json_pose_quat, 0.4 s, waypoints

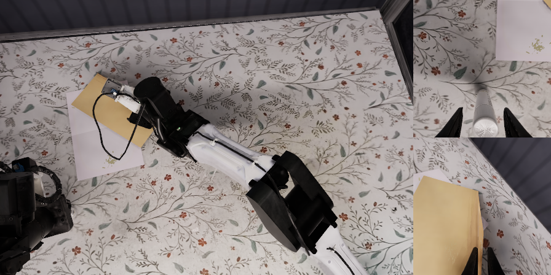R 530 143 53, 70 53 -48, 71 -56 42, 12. L 261 302 87, 40 7 -91, 18 -98 1, 46. Camera 143 6 765, 34 -4 -94, -10 -100 1
{"right": {"position": [0.530, 0.143, 0.053], "rotation": [0.036, -0.723, -0.468, -0.507], "gripper": 0.012}, "left": {"position": [0.261, 0.302, 0.087], "rotation": [0.015, -0.974, -0.088, -0.208], "gripper": 0.046}}

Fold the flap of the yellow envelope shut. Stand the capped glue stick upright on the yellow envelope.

{"right": {"position": [0.528, 0.141, 0.041], "rotation": [0.025, -0.719, -0.476, -0.506], "gripper": 0.009}, "left": {"position": [0.262, 0.302, 0.087], "rotation": [0.016, -0.974, -0.086, -0.210]}}
